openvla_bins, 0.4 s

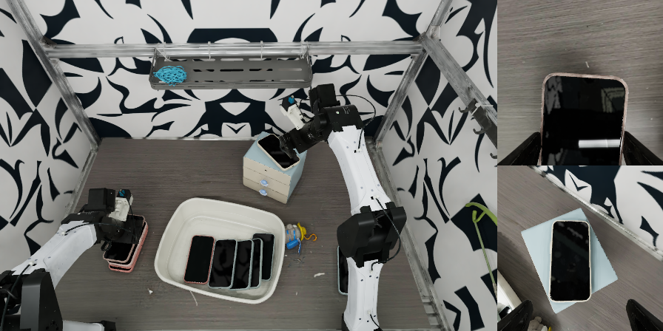R 137 -75 879, -29 11 95, 81 -50 30, 89. L -373 201 908, -4 27 96, 99 11 1, 78. Camera 910, 0 -62 -78

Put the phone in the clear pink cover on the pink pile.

128 128 128 127 127 128 254 128 137 131 122 129 127 106
